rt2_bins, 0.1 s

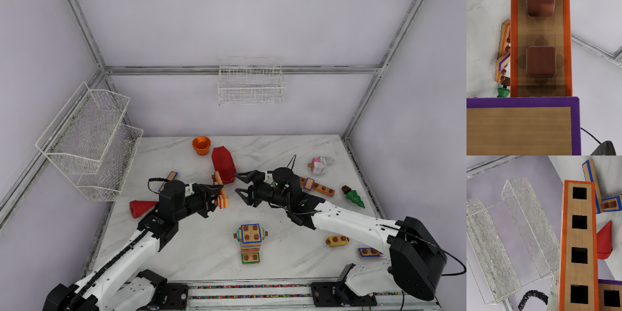R 297 37 235, 51 81 -29, -43 -5 -90, 55. L 274 96 218, 58 -75 -31, 51 3 86, 31. Camera -127 62 878, 65 -1 -76, -2 -100 0

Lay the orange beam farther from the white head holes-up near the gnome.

0 128 128 128 128 128 128 105 128 128 128 128 128 128 255
